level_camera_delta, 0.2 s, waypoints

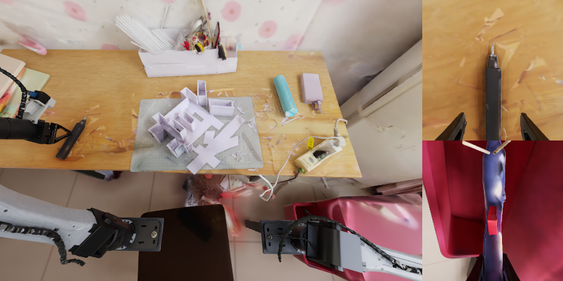R 503 899 -123, 37 92 -8, 91 -35 22, 21. L -512 500 255, 12 91 40, 97 -1 -25, 63. Camera 1291, -1 92 40, 100 1 0

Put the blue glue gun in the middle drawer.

R485512507503498502479 L500500500500500500501
